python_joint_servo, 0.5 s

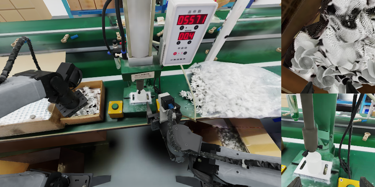R joints 64 82 26 45 49 6, 266 -48 167, 96 25 -13, 26 -97 5, 75. L joints -8 87 58 -54 -10 -54, 283 297 76, 16 15 -97, 72 -69 1, 43. Camera 47 11 545, 57 1 -82, 1 -100 -1
right.servo_j([1.125, 1.434, 0.451, 0.783, 0.863, 0.109])
right.gripper.move(0.075)
left.servo_j([-0.142, 1.511, 1.019, -0.937, -0.172, -0.942])
left.gripper.move(0.043)

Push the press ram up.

right.servo_j([1.125, 1.970, 0.670, 1.467, 0.937, -0.125])
right.gripper.move(0.067)
left.servo_j([-0.148, 1.513, 1.022, -0.958, -0.186, -0.936])
left.gripper.move(0.042)
